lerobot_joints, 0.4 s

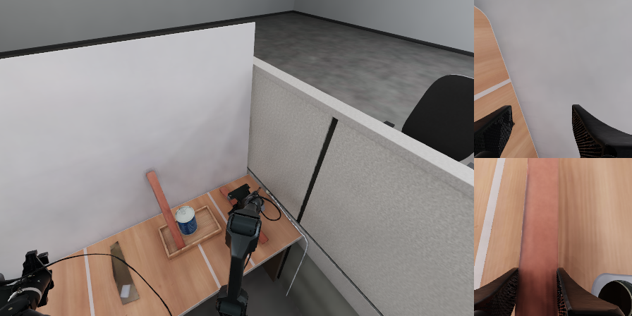R joints -49 112 -67 39 36 -78, 360 -382 45, 51 5 -86, 8 -100 -1, 35. L joints 41 76 -57 -60 42 0, 347 318 268, 87 4 -49, 49 -22 84, 56. Camera -177 -71 973, 63 -36 -69, -49 -87 0
{"right_j1.pos": -48.8, "right_j2.pos": 112.3, "right_j3.pos": -66.7, "right_j4.pos": 39.4, "right_j5.pos": 35.8, "right_j6.pos": -77.7, "right_grip.pos": 35, "left_j1.pos": 41.4, "left_j2.pos": 76.2, "left_j3.pos": -57.4, "left_j4.pos": -59.8, "left_j5.pos": 41.9, "left_j6.pos": -0.1, "left_grip.pos": 56}

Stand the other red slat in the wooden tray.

{"right_j1.pos": -48.2, "right_j2.pos": 111.1, "right_j3.pos": -66.3, "right_j4.pos": 39.3, "right_j5.pos": 35.0, "right_j6.pos": -77.1, "right_grip.pos": 0, "left_j1.pos": 41.4, "left_j2.pos": 76.2, "left_j3.pos": -57.4, "left_j4.pos": -59.8, "left_j5.pos": 41.9, "left_j6.pos": -0.1, "left_grip.pos": 56}
